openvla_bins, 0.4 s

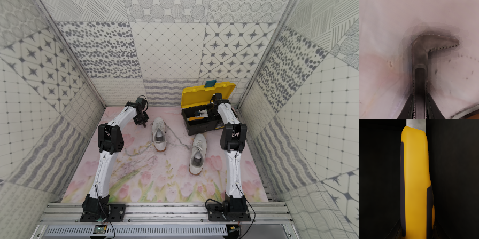R 178 -14 965, -41 30 86, -11 -95 28, 34. L -282 24 990, -7 39 92, 87 -43 25, 18. Camera 800, 1 -63 -78

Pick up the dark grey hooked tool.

128 142 143 119 121 135 0 127 123 116 127 130 127 0
